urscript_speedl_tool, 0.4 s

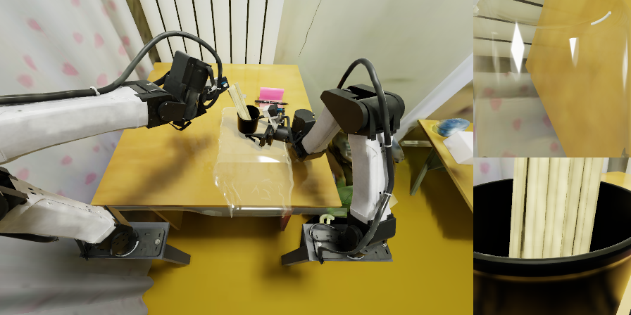R 63 526 484, -91 11 40, 40 1 92, 91. L -144 350 462, -17 46 87, 33 86 -39, 77. Camera 567, 0 84 55, 100 0 0

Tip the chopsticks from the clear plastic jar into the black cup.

speedl(in_tool([0.008, -0.002, -0.103, 0.00, -0.01, 0.02]), a=5) # right
rq_move(0) # right
speedl(in_tool([-0.097, 0.081, 0.029, -0.22, -0.50, 1.28]), a=5) # left
rq_move(54) # left
